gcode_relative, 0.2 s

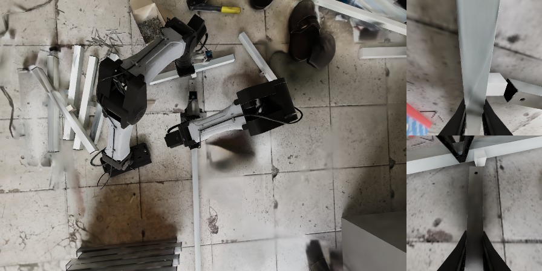R 102 -40 20, 59 -18 -79, -31 -95 -1, 25. L 270 -58 23, 1 3 -100, -100 3 -1, 24. Camera -2 5 708, -3 -7 -100, -33 -94 8

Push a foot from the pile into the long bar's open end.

T1 G91 G1 X0.0 Y0.0 Z0.0 A0.0 B0.0 C0.0 S0.0
T2 G91 G1 X-3.6 Y1.8 Z-2.3 A0.1 B0.4 C0.4 S0.0
